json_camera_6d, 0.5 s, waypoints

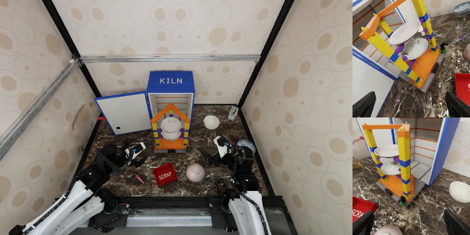R 170 150 754, -60 -41 69, 78 -48 40, 95. L -172 151 749, 62 -32 71, 53 84 -10, 95. Camera 907, 0 -64 -77
{"right": {"position": [0.170, 0.150, 0.754], "rotation": [-0.169, -0.775, -0.608, 0.779, -0.484, 0.400], "gripper": 0.095}, "left": {"position": [-0.172, 0.151, 0.749], "rotation": [0.570, -0.441, -0.693, 0.534, 0.840, -0.095], "gripper": 0.095}}

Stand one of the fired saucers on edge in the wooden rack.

{"right": {"position": [0.170, 0.150, 0.754], "rotation": [-0.173, -0.777, -0.606, 0.778, -0.485, 0.400], "gripper": 0.095}, "left": {"position": [-0.137, 0.126, 0.750], "rotation": [0.830, -0.186, -0.526, 0.264, 0.962, 0.076], "gripper": 0.094}}
